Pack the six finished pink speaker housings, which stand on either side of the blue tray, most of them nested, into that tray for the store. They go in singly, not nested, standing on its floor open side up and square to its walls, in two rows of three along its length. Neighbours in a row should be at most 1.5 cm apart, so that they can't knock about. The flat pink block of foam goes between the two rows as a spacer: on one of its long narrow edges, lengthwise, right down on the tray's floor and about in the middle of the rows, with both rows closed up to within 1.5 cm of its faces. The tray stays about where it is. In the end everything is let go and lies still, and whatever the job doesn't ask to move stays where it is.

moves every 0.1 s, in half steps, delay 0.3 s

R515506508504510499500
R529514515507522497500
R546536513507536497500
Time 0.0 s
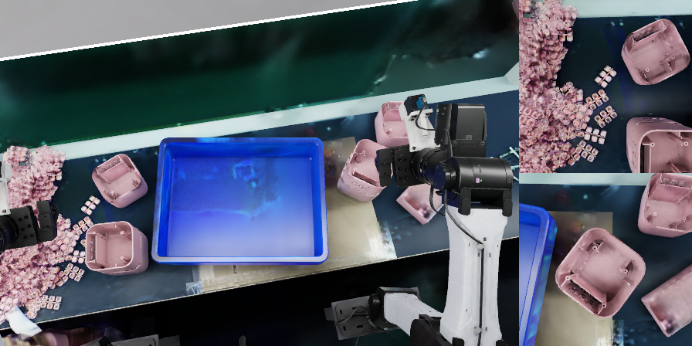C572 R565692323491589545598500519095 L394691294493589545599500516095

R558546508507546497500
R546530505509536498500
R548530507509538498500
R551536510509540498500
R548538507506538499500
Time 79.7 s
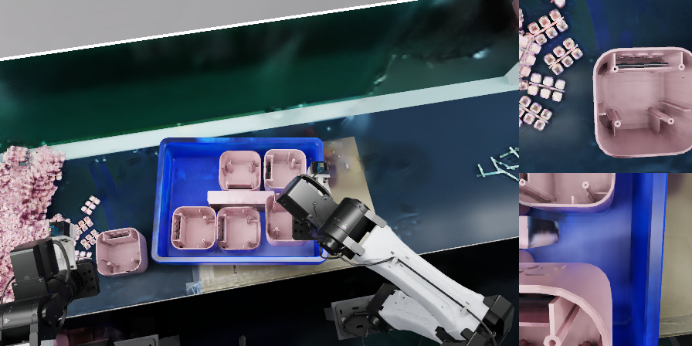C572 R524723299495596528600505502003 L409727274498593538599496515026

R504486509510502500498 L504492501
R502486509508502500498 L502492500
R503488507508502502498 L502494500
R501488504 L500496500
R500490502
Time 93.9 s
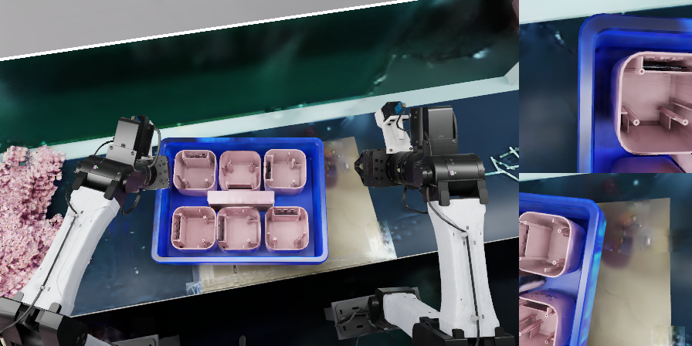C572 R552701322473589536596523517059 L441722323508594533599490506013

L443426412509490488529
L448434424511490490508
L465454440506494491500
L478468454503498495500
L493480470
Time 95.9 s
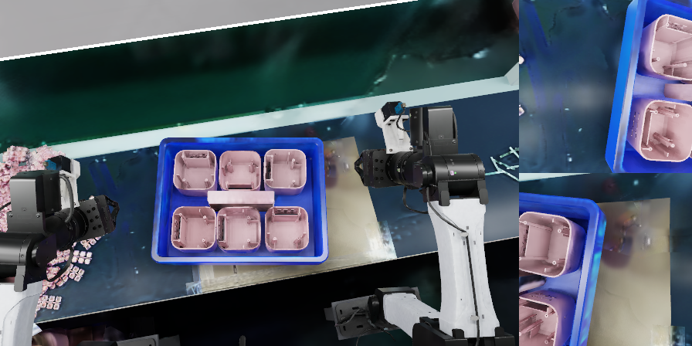C572 R552701322473589536596523517059 L423700298513590542596477518060

hold
hold
hold
hold
hold
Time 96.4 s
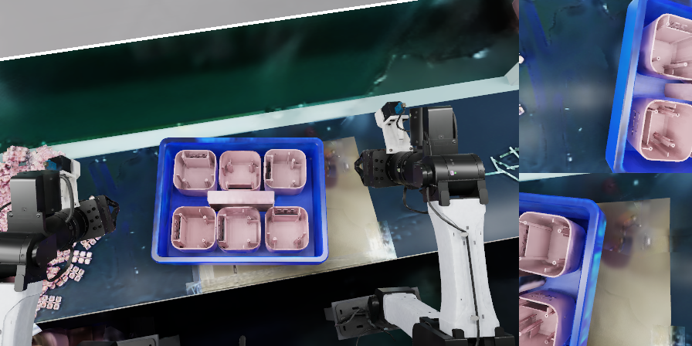C572 R552701322473589536596523517059 L423700298513590542596477518060

hold
hold
hold
hold
hold
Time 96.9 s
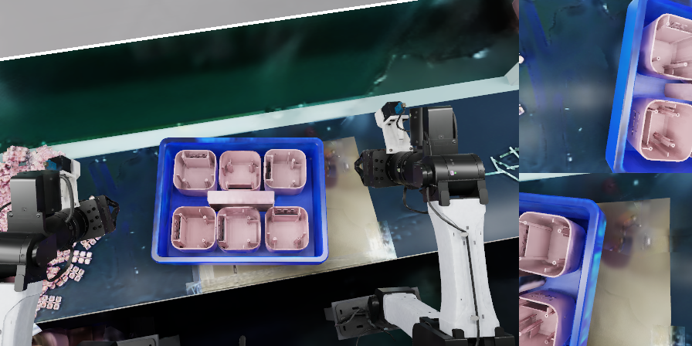C572 R552701322473589536596523517059 L423700298513590542596477518060

done
